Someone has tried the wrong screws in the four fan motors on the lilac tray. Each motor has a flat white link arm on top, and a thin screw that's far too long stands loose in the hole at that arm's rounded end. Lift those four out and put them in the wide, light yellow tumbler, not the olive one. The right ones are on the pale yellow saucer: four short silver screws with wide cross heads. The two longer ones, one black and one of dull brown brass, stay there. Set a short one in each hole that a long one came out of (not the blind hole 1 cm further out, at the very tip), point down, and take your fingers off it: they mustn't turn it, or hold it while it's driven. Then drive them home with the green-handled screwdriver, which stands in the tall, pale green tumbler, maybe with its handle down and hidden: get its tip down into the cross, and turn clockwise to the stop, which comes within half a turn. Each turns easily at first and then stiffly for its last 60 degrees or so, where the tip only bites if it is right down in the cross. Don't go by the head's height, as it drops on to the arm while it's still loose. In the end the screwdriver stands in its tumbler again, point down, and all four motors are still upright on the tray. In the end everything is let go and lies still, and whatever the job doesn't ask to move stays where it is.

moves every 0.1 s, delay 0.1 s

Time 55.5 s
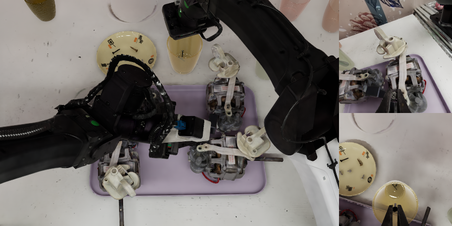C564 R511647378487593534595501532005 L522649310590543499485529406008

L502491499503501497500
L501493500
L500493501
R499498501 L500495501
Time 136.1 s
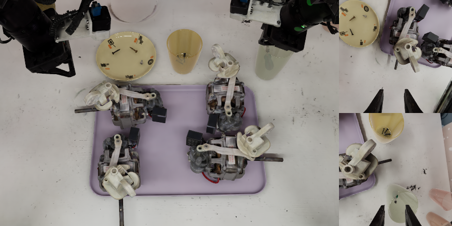C564 R550634363476592532524473593026 L458631341525597507531499405027

L510507540510494480500
L514509538510494480500
L518509541511494479500
L515509538510494481500
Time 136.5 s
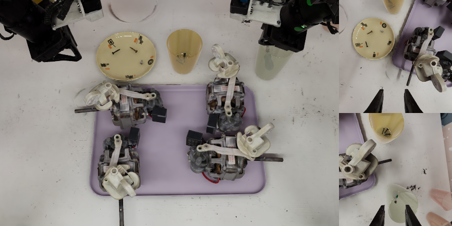C564 R550634363476592532524473593026 L460635352541590516538499407027

L516514541511494481500
L519515541512494482500
L522515542513495481500
L525517542513495482500
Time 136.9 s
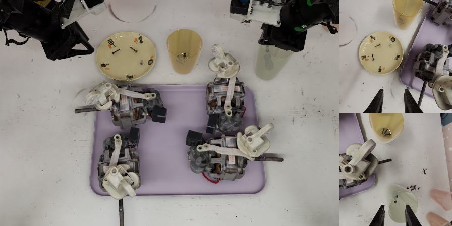C564 R550634363476592532524473593026 L464641361553582524543499410027

L527518540514496483500
L530518538514496484500
L523509530513497487500
L526510524511499489500
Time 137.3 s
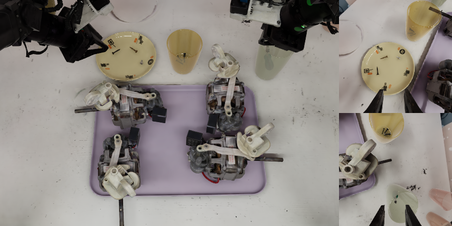C564 R550634363476592532524473593026 L469651370560573533549499413027

L527514519509500490500
L529522517507500491500
L525522513505500492500
L523519511505500493500
